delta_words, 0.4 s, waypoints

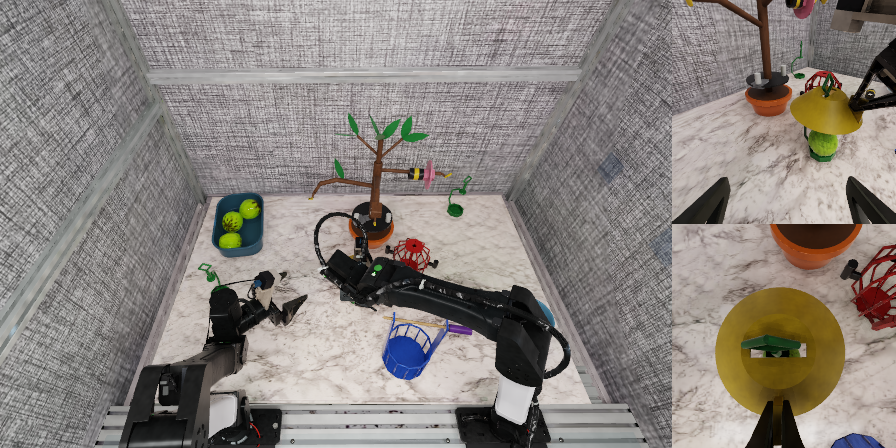R 54 742 419, -1 83 56, 100 1 -1, 6. L -118 738 409, 74 13 66, 67 0 -74, 83. Camera 887, -1 77 64, 100 1 0

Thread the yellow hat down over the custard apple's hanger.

R up 1 near 1 tipaway 0 close 6 L right 0 close 1
